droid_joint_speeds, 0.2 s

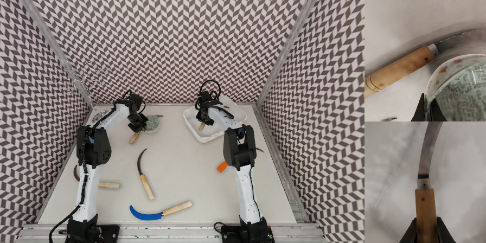R joints 15 140 123 -48 10 41, 562 -186 63, 43 -6 -90, -44 -88 -15, 23. L joints -12 142 126 -63 7 -58, 510 179 44, 15 -16 -98, 69 -69 22, 7. Camera -41 -58 798, 63 1 -78, 0 -100 -1

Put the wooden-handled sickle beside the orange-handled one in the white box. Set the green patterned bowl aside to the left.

[-0.01, 0.05, 0.00, 0.03, 0.00, -0.01, 1.00, 0.00, 0.00, 0.00, 0.00, 0.00, 0.00, 1.00]
